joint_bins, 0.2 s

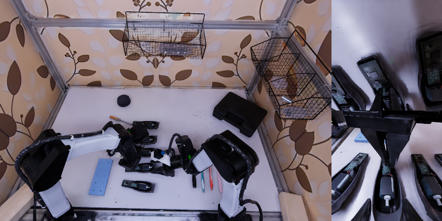R joints 32 106 29 34 -51 -35, 217 -12 30, -2 91 -41, 100 2 -1, 41. L joints -45 102 65 -49 5 -115, 222 67 38, 0 -11 -99, 94 -34 4, 5. Camera -146 -72 862, 64 1 -77, 1 -100 0

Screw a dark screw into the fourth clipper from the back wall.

128 128 128 128 128 128 98 127 129 126 132 128 200 0
